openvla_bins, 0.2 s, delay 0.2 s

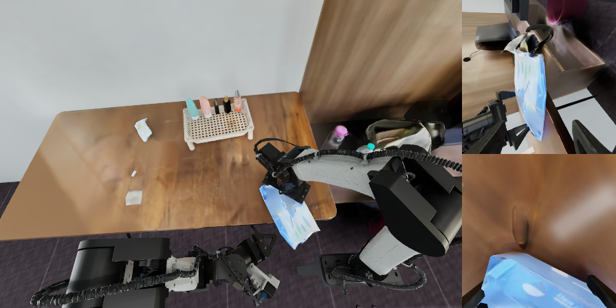R 192 121 710, 20 37 91, 83 43 -36, 94. L 111 265 602, 82 -20 53, -30 63 71, 69. Camera 700, -8 -51 -86

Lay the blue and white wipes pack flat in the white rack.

128 128 128 128 128 128 255 128 131 133 128 128 128 186
